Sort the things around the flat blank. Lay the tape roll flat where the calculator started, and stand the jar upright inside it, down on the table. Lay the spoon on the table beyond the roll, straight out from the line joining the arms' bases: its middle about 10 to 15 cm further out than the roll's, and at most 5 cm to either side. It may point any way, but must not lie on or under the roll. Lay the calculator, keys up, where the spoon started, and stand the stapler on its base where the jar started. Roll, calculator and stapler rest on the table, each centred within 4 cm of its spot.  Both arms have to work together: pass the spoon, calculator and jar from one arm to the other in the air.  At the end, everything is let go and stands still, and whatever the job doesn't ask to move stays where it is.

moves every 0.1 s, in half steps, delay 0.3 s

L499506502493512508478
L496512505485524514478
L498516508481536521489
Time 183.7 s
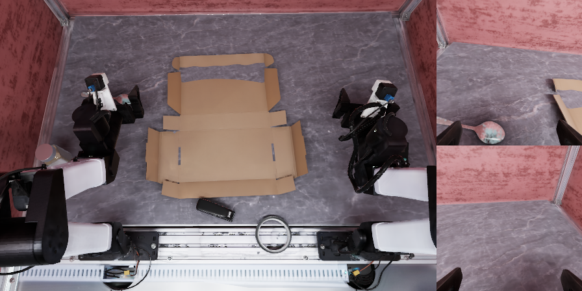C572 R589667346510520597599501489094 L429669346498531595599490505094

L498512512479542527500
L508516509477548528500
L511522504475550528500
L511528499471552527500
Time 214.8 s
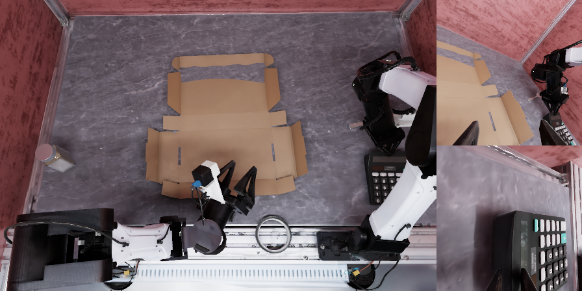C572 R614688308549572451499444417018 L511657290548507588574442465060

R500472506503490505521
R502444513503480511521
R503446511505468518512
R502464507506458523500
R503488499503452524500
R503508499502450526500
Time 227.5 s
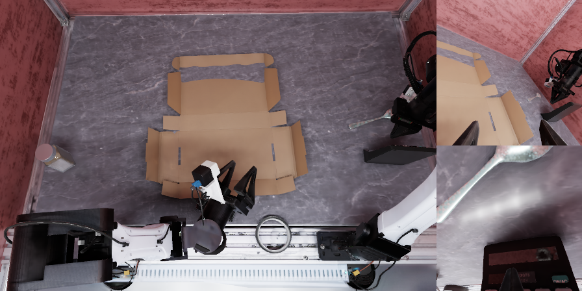C572 R613682319486596474591502460000 L511657290548507588574442465060

R499426510516558488500
R501428511516558488500
R501428509518558489500
R503428509519558487500
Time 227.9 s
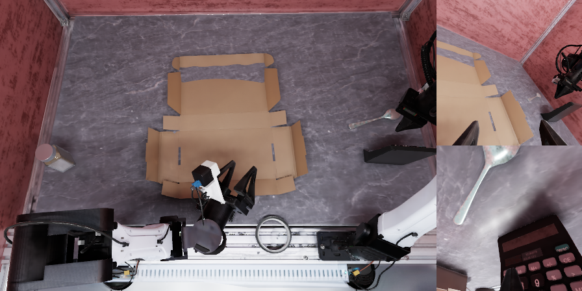C572 R612674321486597481578499437000 L511657290548507588574442465060

R503428509519558487500
R503426511519558487500
R503428511519558487500
R503430503519558487500
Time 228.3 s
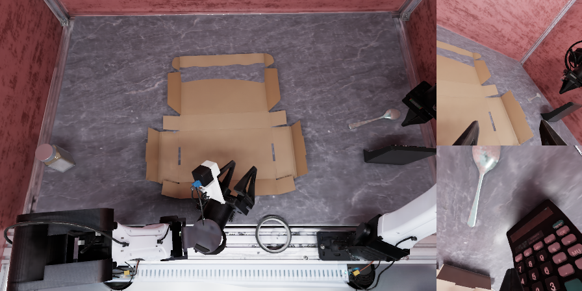C572 R612666321488599488559497419000 L511657290548507588574442465060

R503434497519558487500
R504444468519556485540
R506456447519552485540
R506470445517542486536
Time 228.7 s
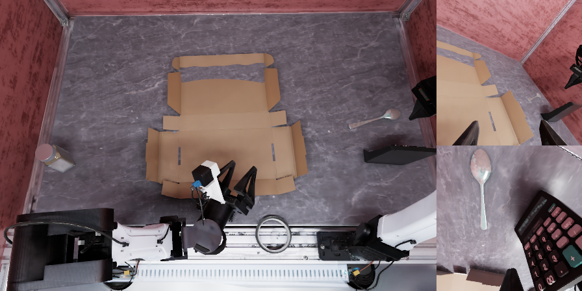C572 R613658322491599495535498406000 L511657290548507588574442465060

R512482454516532488511
R516494467514524488506
R515502471512518489500
R515498478514514490500
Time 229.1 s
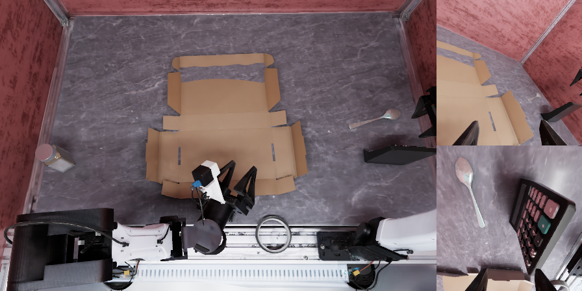C572 R611653313495600500513500401047 L511657290548507588574442465060

R515494486514510490500
R516494490514508490500
R515494492514508490500
R515496492514508490500
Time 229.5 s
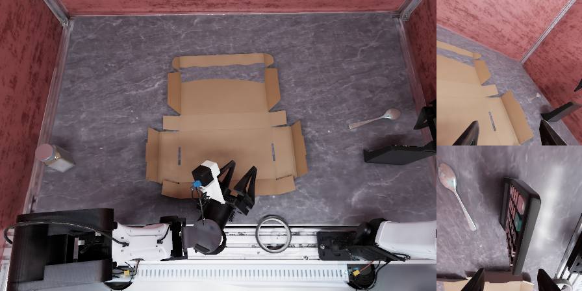C572 R611654306496600500505500400050 L511657290548507588574442465060

R515494492514508490500
R515494492514506490500
R515494498514504490500
R513494504511504491500
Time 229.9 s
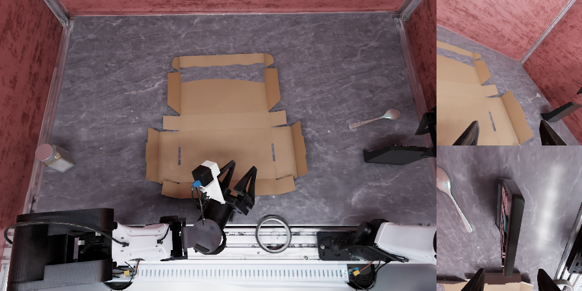C572 R611654303496600500502500400050 L511657290548507588574442465060

R514492509511502491500
R514492510511502491500
R514492510511502491500
R514492510511502491500
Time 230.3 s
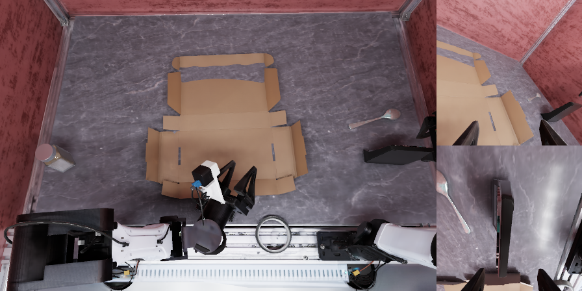C572 R611654301497600501500501400050 L511657290548507588574442465060

R512494508511502493500
R509496505508502494500
R505498504
R501500503
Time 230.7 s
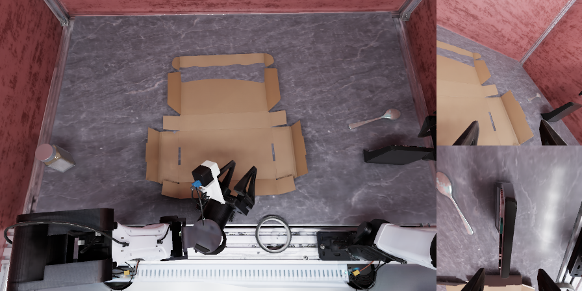C572 R612654302499600504500504400050 L511657290548507588574442465060

hold
hold
hold
hold
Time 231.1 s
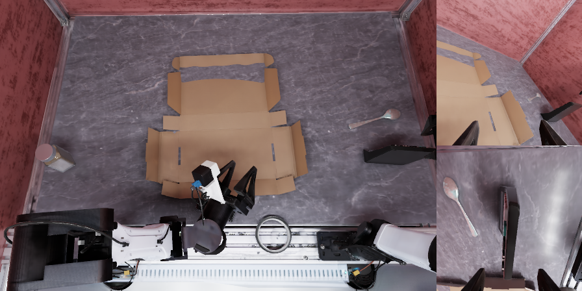C572 R613653303501600507499507400050 L511657290548507588574442465060

R499530504500504500493
R501560509502508501493
R503574511503510499495
R507568519507510498500
R509560524510506495500
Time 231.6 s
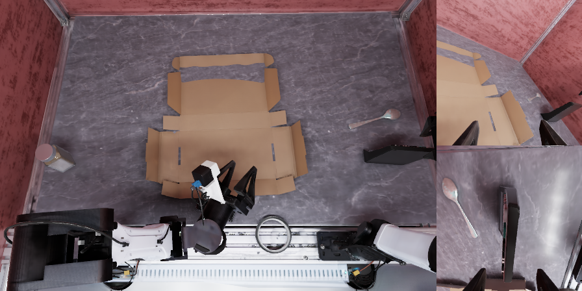C572 R613656302501600506498506400046 L511657290548507588574442465060

R508538521510502495488
R507518519508500496488
R507500519508500496488
R504498514505500497494
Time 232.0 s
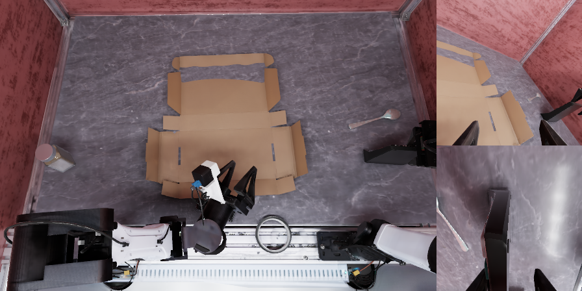C572 R613668302501600505493505400041 L511657290548507588574442465060

R501498509503500499471
R498498506500498500474
R499498504500498500486
R499498502500498500486
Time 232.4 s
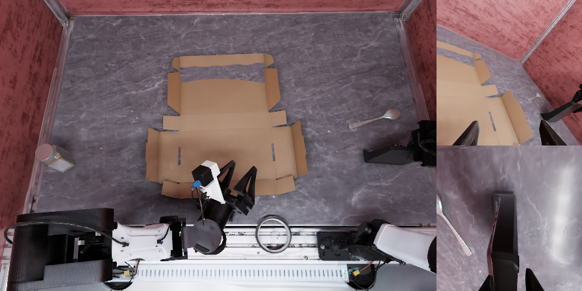C572 R614669303502600508493508401021 L511657290548507588574442465060

R501500503500500500486
R494470505
R486440504
R488440505
R473440513503496503490 L492490504505508512500
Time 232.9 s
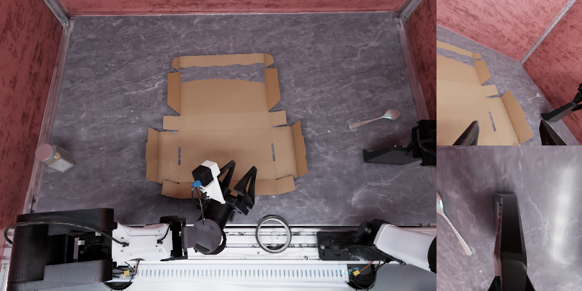C572 R614669304502600508493508401015 L511657290548507588574442465060

R457448516502492507490 L484480505508514521500
R454450519502492507490 L480478504509516524500
R446460533507490511490 L477480506510514528500
R438476539507490513490 L482494505512516535500
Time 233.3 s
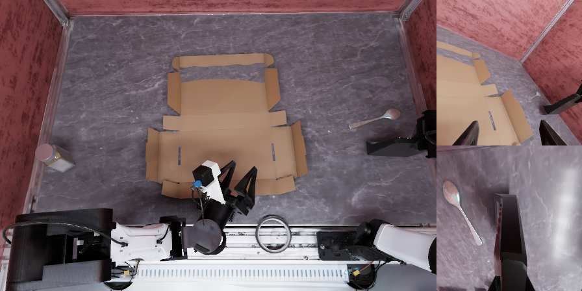C572 R612661307503599510495510401015 L511656290549507587574444463060

R426484548507486517490 L482500505513518540500
R443488541506490514490 L484504503509514532500
R441486542508490515490 L487502502509516532500
R434486543510490514490 L485502502510516535500
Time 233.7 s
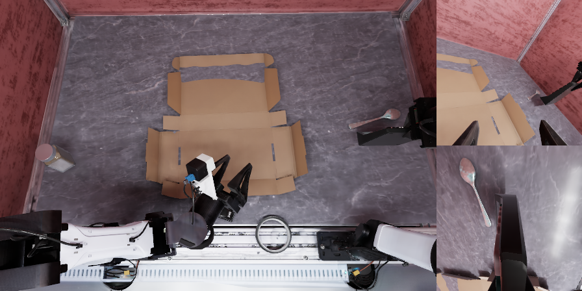C572 R603655312500599514503514401015 L508650291554507584576452456060

R421484551512486516490 L480498504512518537500
R436486545510490514490 L485500502509514530500
R436486545512490516490 L487502500509516532500
R430484543512490516490 L487502500508518534500
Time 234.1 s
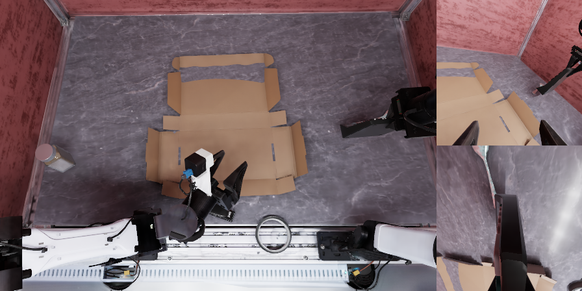C572 R593654317494599515510516402015 L505648292558510581578464449060

R415482545511486518490 L482488503511518533500
R429482541512488516490 L489482501509516524500
R428484536511490518490 L494478500509516524500
R423482533509488518490 L493480502509518526500
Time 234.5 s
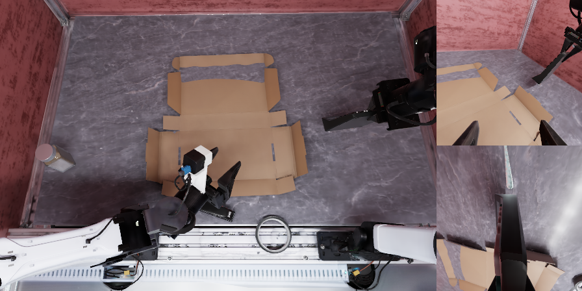C572 R583653322488598517517519403015 L501648293561515578579477443060

R410480533509486519490 L486472504513518527500
R423482531509488518490 L489472501511516520500
R423482524509488519490 L492474498510518522500
R420480521509488519490 L490474499511518524500
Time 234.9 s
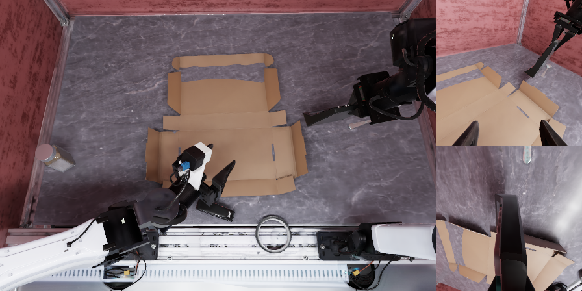C572 R571652325481597518523522405015 L498646294564520574577489437060

R406478521508486521490 L485468502513518527500
R418478521509488519490 L489468501511516518500
R419478517506488521490 L490468499511518520500
R417478512506488521490 L488472498512518523500
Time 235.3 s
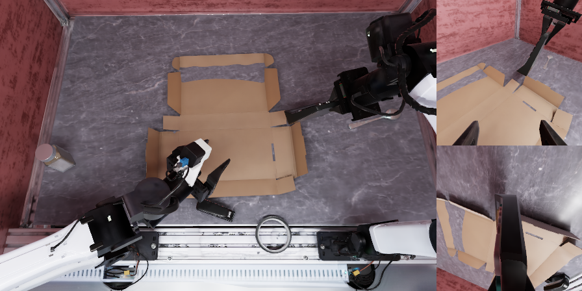C572 R560651327475595518529525408015 L495644295566525571573501432060

R403476508506484521490 L484464499514520523500
R416478507504486520490 L489464496512518516500
R417476506504486522490 L492466500513518519500
R416476501504486522490 L493470502512518521500
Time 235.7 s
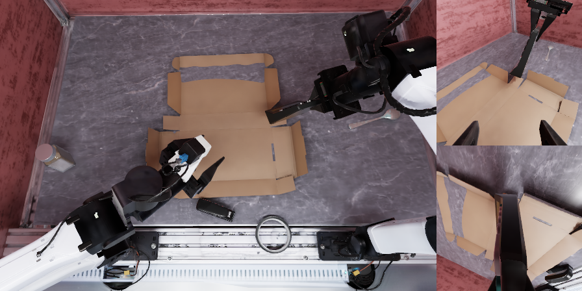C572 R548650327468593516534527410015 L492641296567530568568512428060

R407474496504484522490 L492468506514518521500
R415476497504486522490 L494466505512516516500
R425476498502488521490 L508480509510516514500
R437476499502490520490 L519488514509514511500
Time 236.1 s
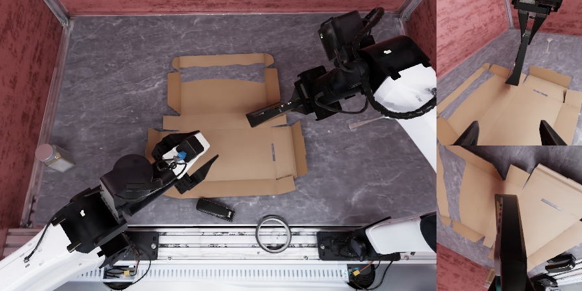C572 R536649325462592513540529413015 L490638297568534565562522424060

R440476498503492518490 L521488519508512507500
R444476499503492518490 L521480519510508503500
R449478501503492518490 L517468520511506497500
R456480505503494516490 L517456518514506494500
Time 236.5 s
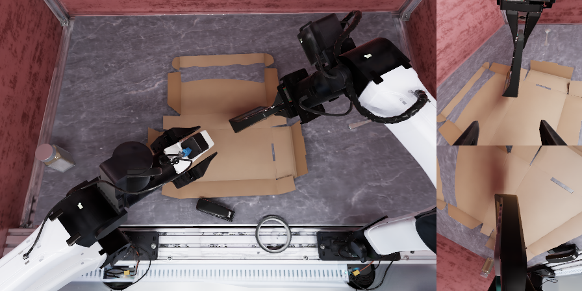C572 R527648322457590510544530415015 L490639299568540561554529421060

R460480507503494516490 L516456517515504492500
R461480505503494516490 L515456519515504492500
R461478505503492516490 L515456519513504491500
R461478505504492514490 L517456520513504491500
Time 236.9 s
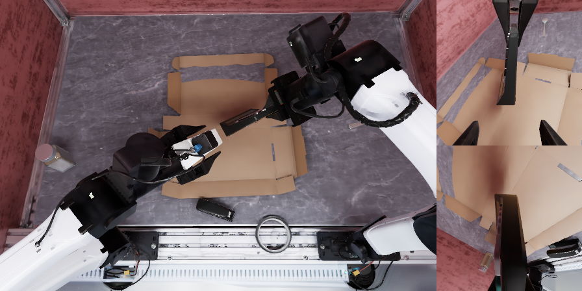C572 R522647320455589508545531416015 L492642301567545559550531419060

R465478506502494513490 L516454517514502490500
R470480508502496513490 L512454514514502490500
R476482509502496513490 L509452511512502489500
R479484508503496511490 L509454511512502489500
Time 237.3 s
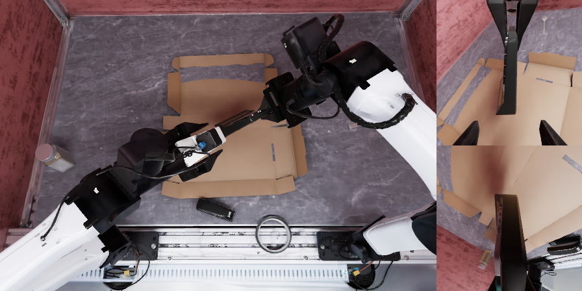C572 R519647319453588507547531417015 L493643302567546558548533419060

R481484509503496511490 L509454511512500489500
R481484509503496511490 L507458511510500488500
R482484509503498511490 L505462510509500490500
R487488507504498508490 L505474506506500494500
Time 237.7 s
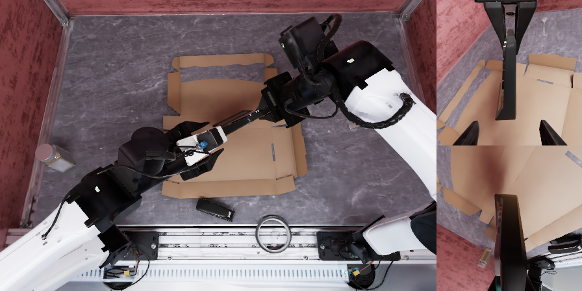C572 R518646319453588506547531417015 L493642303568545558548533419060

R492494504 L501486503
R497496503 L501496498
hold
hold
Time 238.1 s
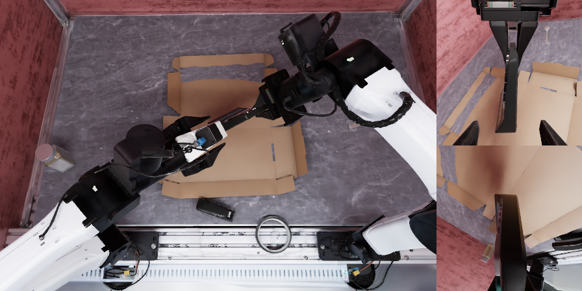C572 R516644320449586507546534418015 L494638304569540560549535420060

hold
hold
hold
L522510517
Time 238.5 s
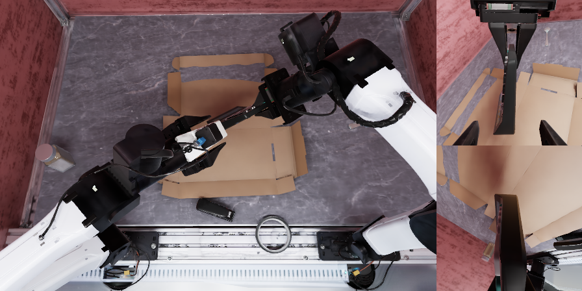C572 R516644320448585507546535418015 L494637304569540560549535420060

L541520531
L545522537498500499500
L543518536
L536502532501498496500
L537494530504498495500
L532498527
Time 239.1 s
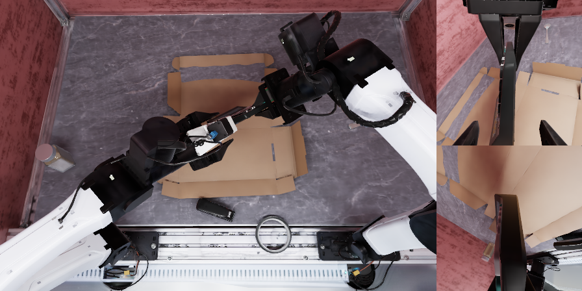C572 R516644320448585507546535418015 L499642308569543559548534419060

L525504520
L520504517
L517502514
L515502513
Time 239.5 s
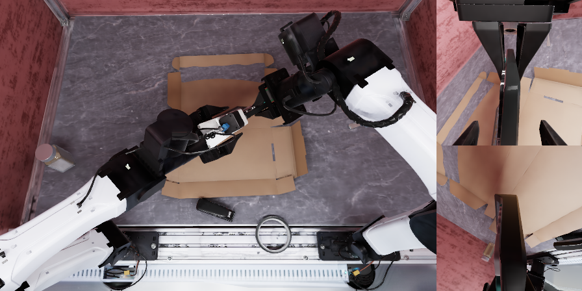C572 R516644320448585507546535418015 L504642312570542558547534419060

L512504514
L512506514
L512508514
L509506511496496499481
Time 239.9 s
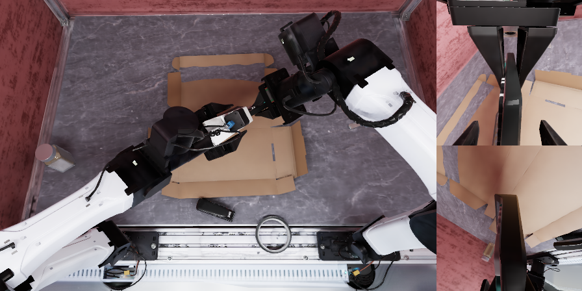C572 R516644320448585507546535418015 L506643313570541558547535419060

L506504508496496499481
L505502506496496499481
L503506505496496499490
L503508503496496499463
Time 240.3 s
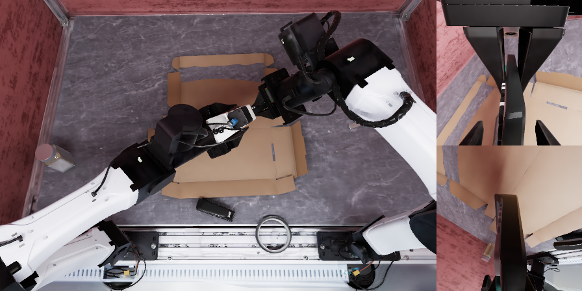C572 R516644320448585507546535418015 L508643315570541558547535419047

L503508503497496501467
R501502496 L499504504498496499484
L499504504498496499484
L499504504498496499484
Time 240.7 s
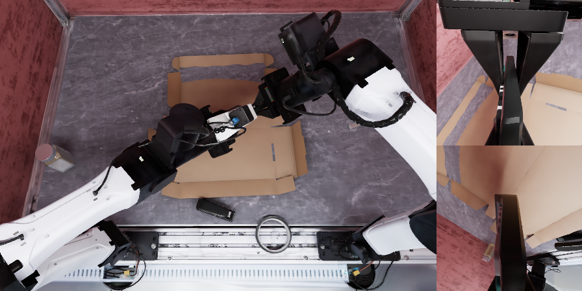C572 R516644321448585508546535418015 L508643315570541558548534419017

L498504506
L496502505
L496502505
L497502503
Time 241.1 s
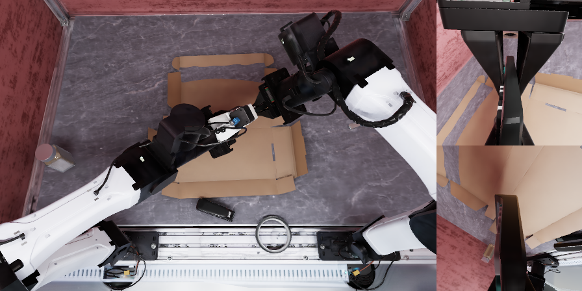C572 R516644321449586508546535418015 L509644315570541558548533419017

L497502503
L497502503
hold
hold
hold
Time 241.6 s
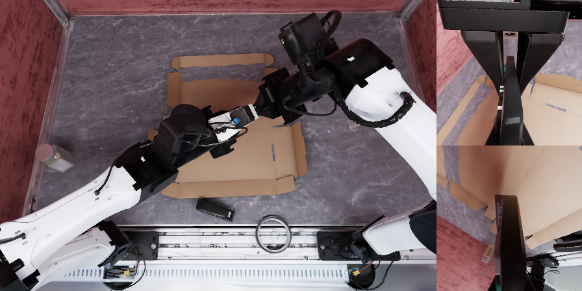C572 R516644321449586508546535419015 L509644315570541558548533419017

hold
R499500497497500501540
R499500497497500501540
R514476490500496500536
R534454485504494493508 L504488493504508499490
R548434479507492490500 L505484491506508500490
R547458462510484486500 L487492515513506506490
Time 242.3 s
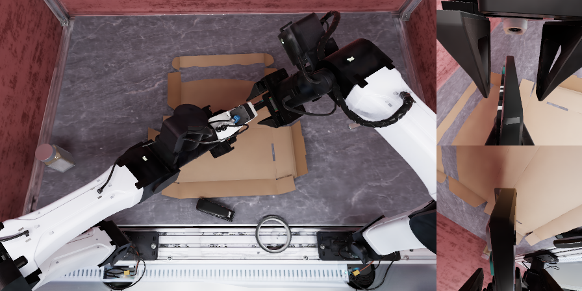C572 R515644320447584506546535418055 L508646316567543560551531420017

R546492447510480482500 L467500538517504512490
R540518437511474478500 L453508559522500515490
R534526452509480478500 L465508546519502514490
R529534454512478476500 L471516541520504517490
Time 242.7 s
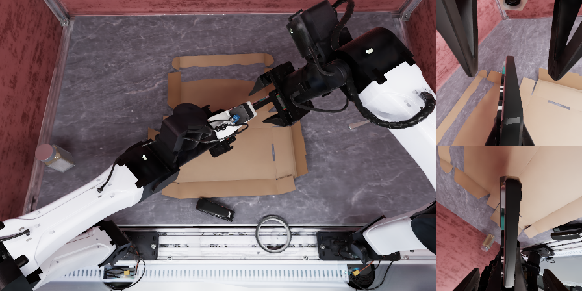C572 R517635317446584506550538422060 L507646317566543561551533421017

R528540456514478475500 L467520540522506517490
R528546450516474476500 L455522551523504520490
R525532466517480480500 L462520541520504517490
R523530472519480481500 L462524536517506518490
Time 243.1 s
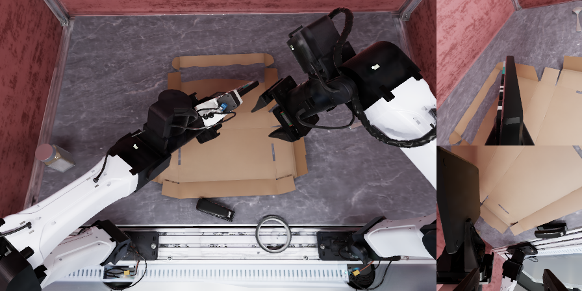C572 R518637308450586502561537430060 L498647326560544567551543426017

R523532472520478481500 L458524533517506518490
R522542463521474479500 L446528540519504520490
R523532474520480481500 L457526531517504518490
R522532477522480482500 L458526527517506520490
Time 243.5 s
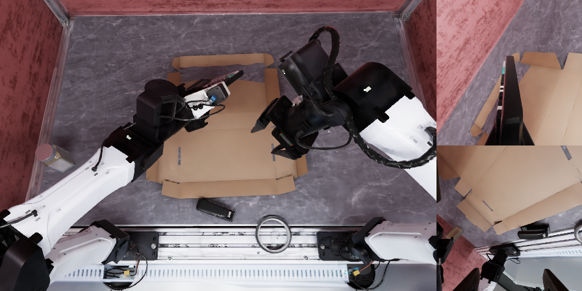C572 R519642300455589499571535440060 L490649335554543572549553431017

R522534475522480482500 L456524528516508522490
R521540465523476480500 L441526534518504522490
R522532477520482483500 L454524526515504519490
R520530481520480483485 L454526521515506519490
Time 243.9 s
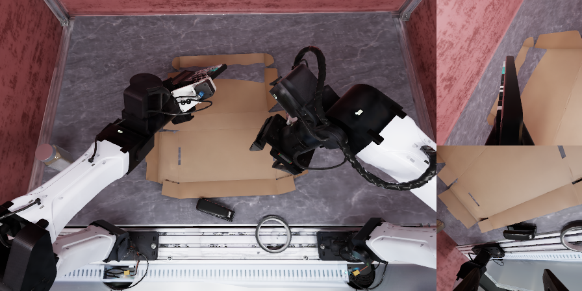C572 R519646293460591498580534451060 L480652341548543576546562436017

R521534479522480482485 L452524521514508521490
R520540469523476480491 L438528525516506524490
R522534477520480483500 L450524518512504521490
R521528486522484484500 L452526512512506521490
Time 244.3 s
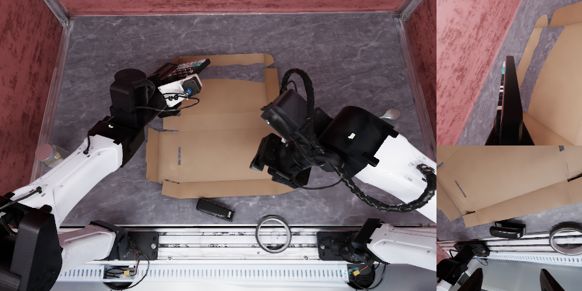C572 R519651285464593498587533463050 L470655347541543580541569441017

R521530488522484484500 L450526512512506523490
R521534479522480482500 L435528515513506525490
R521528486519484485500 L448526511511504520490
R522528490519486485500 L450526505510506522490
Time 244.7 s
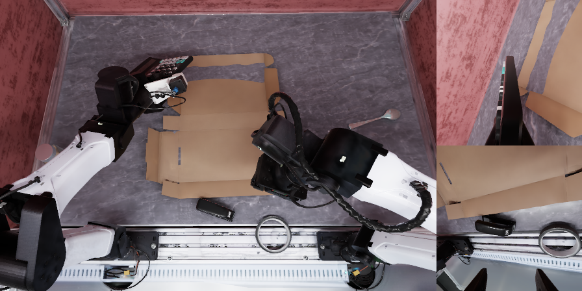C572 R519655278469595498592530476046 L458658351535543583536576446017

R521530488522484484500 L449526503510508522490
R521534479522480482500 L438528504511506524490
R522530490521484486500 L449526503508506521490
R521528494521486486500 L450526499508506521490
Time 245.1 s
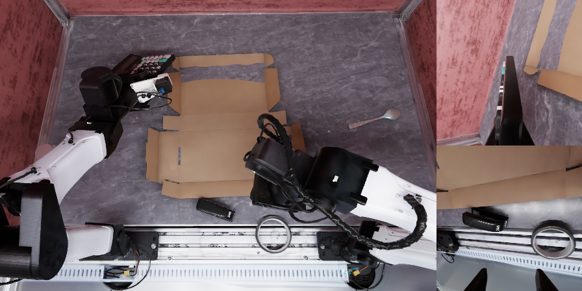C572 R519659272473596499595527487046 L447661354527543586529581450017

R521528492523484486500 L449524497507508523490
R518532483524480484500 L434528496509506526490
R519528491521486486500 L449528495506506521490
R521528494521486486500 L453532490506506523490
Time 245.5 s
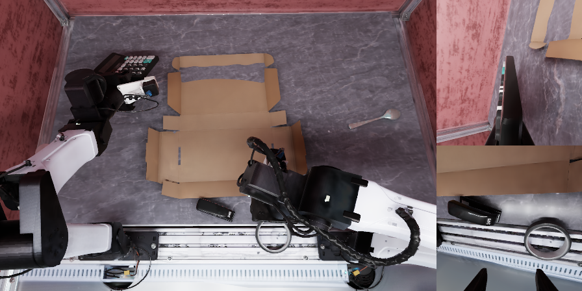C572 R519663266477597500597523498046 L435663355520543588521586453017

R519530493523486486500 L454534488506508523490
R519538485524482484500 L440536485507506525490
R520532496521488486500 L452532487504506520490
R518534495522488484500 L466538489504508520490
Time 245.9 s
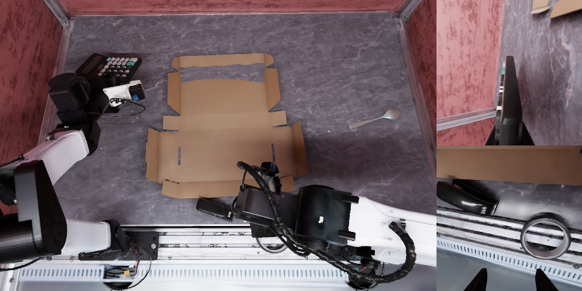C572 R519666260480598502598519510046 L423666355513543589513588455017

R518536495524488482500 L478542495505510516490
R518540489524486482500 L478546495505510516490
R519536500522490484500 L483542493503508511490
R519532506521494486500 L495532496505508510490
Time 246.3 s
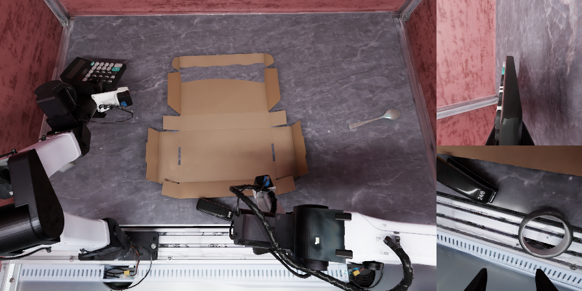C572 R519669254483598504596516522046 L412671354506543590505590456017

R518528510523494486500 L506526500506510506490
R519528508521494486500 L511528499505510504490
R519526512521496488500 L511530497503508503490
R518526516521498488500 L512526495504508501490
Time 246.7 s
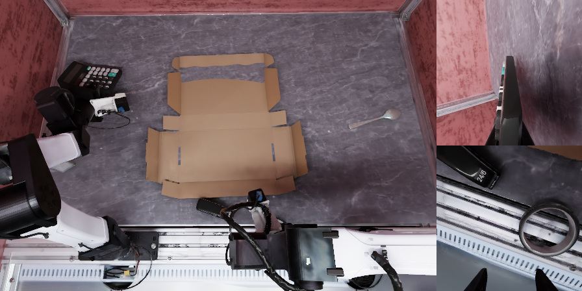C572 R520672249486599506595512530046 L408676354504544590501590456017

R520524517520498489500 L510524495504508501490
R519524514521496488500 L510524495502508501490
R521524515521496488500 L510526495502506501490
R519520520520498489500 L513522493502508501490
